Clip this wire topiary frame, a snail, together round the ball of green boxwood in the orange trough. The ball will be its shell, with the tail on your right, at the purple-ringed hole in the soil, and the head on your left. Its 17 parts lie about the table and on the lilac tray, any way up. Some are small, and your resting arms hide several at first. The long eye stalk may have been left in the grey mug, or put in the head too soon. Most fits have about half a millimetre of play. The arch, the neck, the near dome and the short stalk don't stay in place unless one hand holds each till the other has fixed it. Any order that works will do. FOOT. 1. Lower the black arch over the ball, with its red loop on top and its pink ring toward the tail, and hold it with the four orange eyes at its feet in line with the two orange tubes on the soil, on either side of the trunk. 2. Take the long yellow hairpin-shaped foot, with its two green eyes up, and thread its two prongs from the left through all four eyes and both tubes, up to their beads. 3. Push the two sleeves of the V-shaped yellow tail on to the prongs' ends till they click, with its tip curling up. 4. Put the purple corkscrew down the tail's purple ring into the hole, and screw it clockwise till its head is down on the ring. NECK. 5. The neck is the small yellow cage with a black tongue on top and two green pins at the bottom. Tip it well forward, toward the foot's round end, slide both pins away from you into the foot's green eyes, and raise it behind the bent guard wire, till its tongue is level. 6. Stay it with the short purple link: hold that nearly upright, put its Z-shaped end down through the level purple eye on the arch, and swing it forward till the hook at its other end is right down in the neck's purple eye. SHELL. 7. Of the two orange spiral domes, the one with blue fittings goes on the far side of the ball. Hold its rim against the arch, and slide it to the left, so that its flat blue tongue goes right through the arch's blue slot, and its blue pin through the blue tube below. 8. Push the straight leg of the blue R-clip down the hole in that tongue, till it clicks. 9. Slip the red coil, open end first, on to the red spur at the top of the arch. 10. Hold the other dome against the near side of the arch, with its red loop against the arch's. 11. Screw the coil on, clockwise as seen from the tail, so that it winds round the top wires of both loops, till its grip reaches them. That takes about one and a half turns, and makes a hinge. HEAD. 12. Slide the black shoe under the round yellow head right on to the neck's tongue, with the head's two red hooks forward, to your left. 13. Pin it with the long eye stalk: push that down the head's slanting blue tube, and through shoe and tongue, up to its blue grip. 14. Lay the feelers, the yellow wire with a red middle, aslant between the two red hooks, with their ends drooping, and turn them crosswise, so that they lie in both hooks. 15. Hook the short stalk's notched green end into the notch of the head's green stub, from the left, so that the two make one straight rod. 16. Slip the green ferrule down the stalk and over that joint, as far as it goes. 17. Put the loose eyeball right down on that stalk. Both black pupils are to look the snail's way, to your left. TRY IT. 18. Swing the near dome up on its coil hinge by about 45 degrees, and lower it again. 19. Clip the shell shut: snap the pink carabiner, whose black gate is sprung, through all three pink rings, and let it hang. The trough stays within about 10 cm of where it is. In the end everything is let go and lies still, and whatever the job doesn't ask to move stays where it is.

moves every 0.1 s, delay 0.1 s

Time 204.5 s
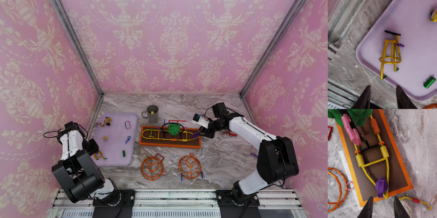C551 R552694366450585520541502591030 L404699334499600504575498566038

R496509503503506498500
R498507506503505498500
R498508506503504498500
R498510505502504498500
R500511503501504497500
